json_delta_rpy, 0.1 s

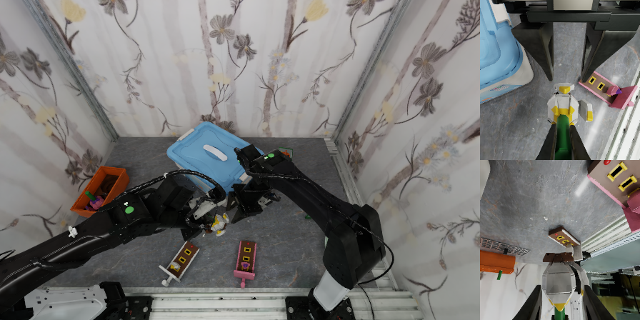R 234 -41 182, -23 54 -81, -91 -42 -2, 41. L 204 27 215, 30 -53 -80, -90 -44 -5, 14. Camera -57 -60 803, 63 -1 -77, 0 -100 1

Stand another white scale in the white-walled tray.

{"right": {"position": {"x": -0.9, "y": 0.9, "z": -3.5}, "rotation": {"roll": 0.2, "pitch": -0.1, "yaw": -0.2}, "grip": 0.45}, "left": {"grip": 0.00}}
